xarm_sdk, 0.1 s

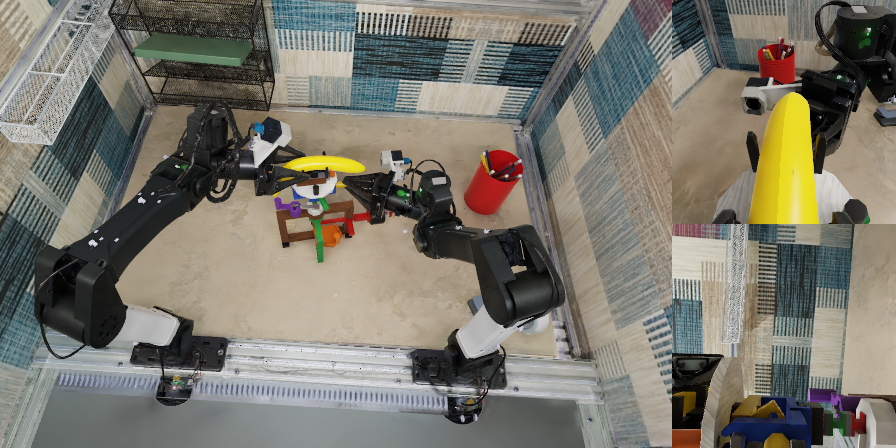R 331 -43 218, 32 95 0, 4 -1 -100, 12. L 306 56 300, 23 -94 -27, -97 -23 -2, 43. Camera -184 -28 946, 49 1 -87, 6 -100 2
right.set_servo_cartesian([330.9, -43.2, 218.4, -90.1, -2.2, -18.8])
right.set_gripper_position(113)
left.set_servo_cartesian([306.0, 56.4, 299.7, -175.7, -74.6, -80.7])
left.set_gripper_position(408)

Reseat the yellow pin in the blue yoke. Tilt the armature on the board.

right.set_servo_cartesian([334.6, -52.3, 218.4, -89.9, -2.4, -18.3])
right.set_gripper_position(0)
left.set_servo_cartesian([305.0, 55.5, 300.2, -175.8, -74.7, -80.9])
left.set_gripper_position(0)
